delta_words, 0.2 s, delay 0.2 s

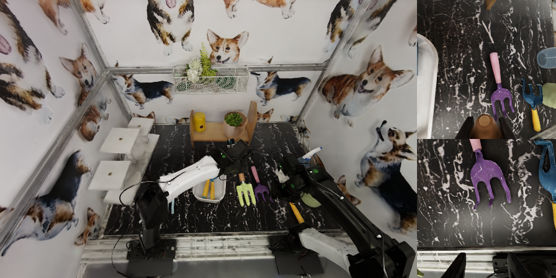R 290 720 284, -14 98 12, 98 15 -14, 44. L 140 673 402, 39 82 43, 91 -40 -6, 23. Camera 872, 0 76 64, 100 0 0

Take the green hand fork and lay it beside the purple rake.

R right 62 down 25 near 7 tipaway 8 ccw 14 tipright 19 close 1 L right 15 down 78 near 22 tipnear 23 ccw 1 tipleft 14 close 23
